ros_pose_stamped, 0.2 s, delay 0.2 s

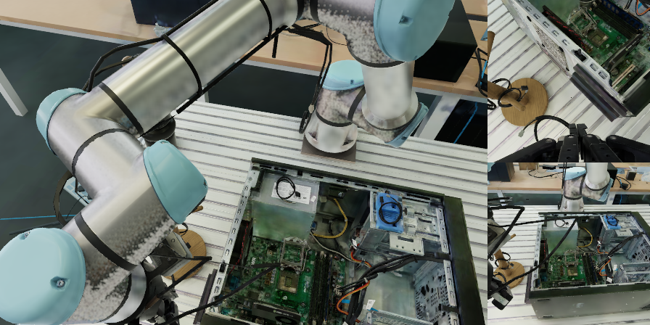R 603 -240 180, -29 8 -95, 64 76 -13, 4. Camera 752 -74 742, -62 -16 -77, -25 97 0
pose: {position: {x: 0.6028, y: -0.2398, z: 0.1803}, orientation: {x: -0.348, y: -0.925, z: 0.016, w: 0.152}}
gripper: {position: 0.0038}

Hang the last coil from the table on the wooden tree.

pose: {position: {x: 0.5202, y: -0.2008, z: 0.2352}, orientation: {x: -0.447, y: -0.888, z: 0.105, w: 0.031}}
gripper: {position: 0.0005}
